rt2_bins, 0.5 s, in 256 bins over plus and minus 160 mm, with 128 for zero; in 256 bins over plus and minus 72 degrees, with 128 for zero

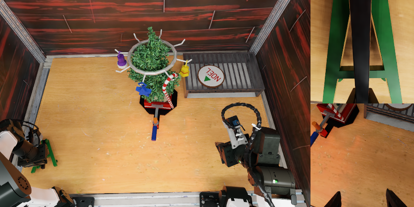R 184 -278 226, 61 21 -77, 33 -95 1, 58. L 171 431 43, -12 -4 -99, 26 -97 1, 12. Camera -20 -46 924, 46 0 -89, -2 -100 -2

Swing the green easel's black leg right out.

0 128 128 128 128 128 128 89 132 97 174 120 114 114 255
